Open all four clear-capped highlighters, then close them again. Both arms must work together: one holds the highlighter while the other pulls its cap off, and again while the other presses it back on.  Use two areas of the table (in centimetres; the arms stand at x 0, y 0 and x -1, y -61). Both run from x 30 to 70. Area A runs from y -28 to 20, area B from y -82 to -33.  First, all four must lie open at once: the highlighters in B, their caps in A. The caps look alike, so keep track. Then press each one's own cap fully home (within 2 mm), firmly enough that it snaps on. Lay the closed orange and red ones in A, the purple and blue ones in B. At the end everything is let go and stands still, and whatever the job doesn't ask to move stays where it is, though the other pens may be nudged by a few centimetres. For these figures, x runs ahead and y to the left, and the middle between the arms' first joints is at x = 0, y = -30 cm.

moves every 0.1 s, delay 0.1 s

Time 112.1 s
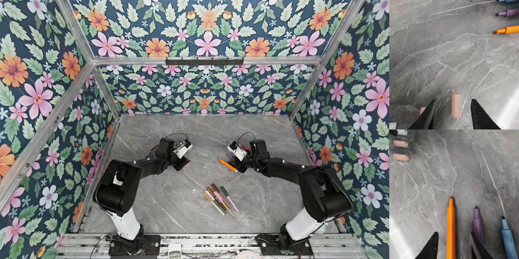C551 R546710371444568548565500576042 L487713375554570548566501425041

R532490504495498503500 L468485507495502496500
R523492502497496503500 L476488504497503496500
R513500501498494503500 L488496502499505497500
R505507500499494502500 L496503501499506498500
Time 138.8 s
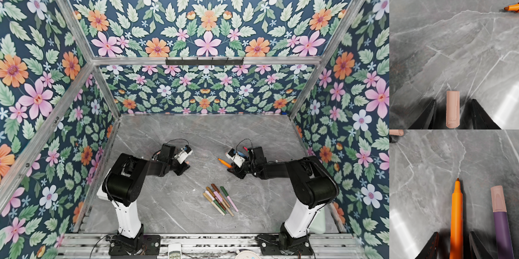C551 R545725367442571541561505579042 L487726373553572544565498424042

R502500504
R502500504
R502500503
R502500503
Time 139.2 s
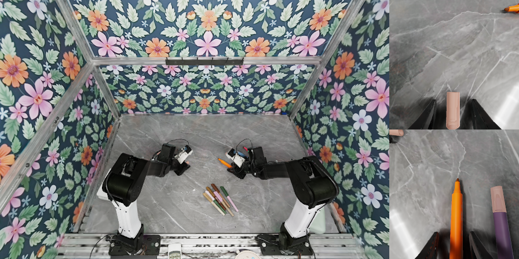C551 R545725367442571541561504579042 L488726373553572544565499424042

R502500503
R502500503
R502500503
R502500503
R502500503
R501499502
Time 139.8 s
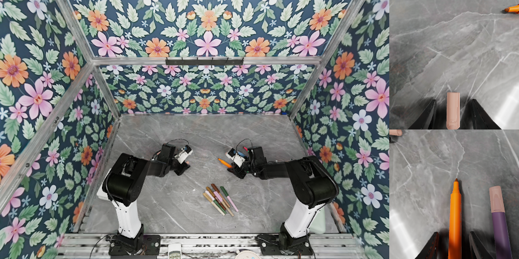C551 R546725368443571541562504579042 L488726373553572545565499424042

hold
hold
hold
R501499501501500499460 L500500500500500500460
R501499501501500499460 L500500500500500500460
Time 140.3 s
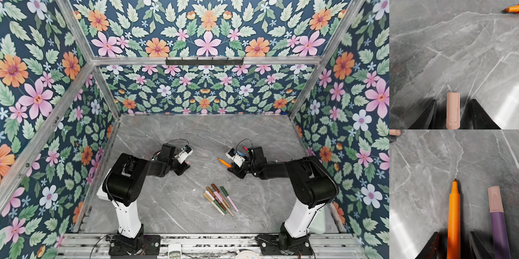C551 R546725368443571542562503578031 L488726373553572545565499424031

R500499500501500500481 L500500500500500500480
R500499500500500500487 L500500500501500500487
R500499500500500500487 L500500500500500500487
R500499500500500500487 L500500500500500500487
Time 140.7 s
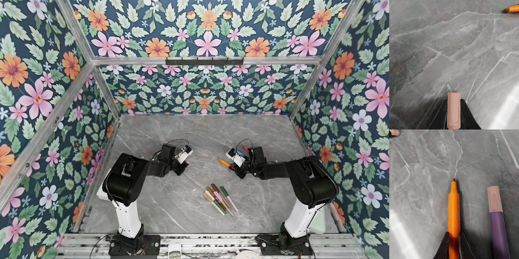C551 R546725368444571542562503578014 L488726373553572545565499424014

R500483502502500500490 L500483502502500500490
R499468504505500501490 L501466504504501499490
R499456503504499501490 L501453502504502499490
R498446503504499501490 L503442502504503498490
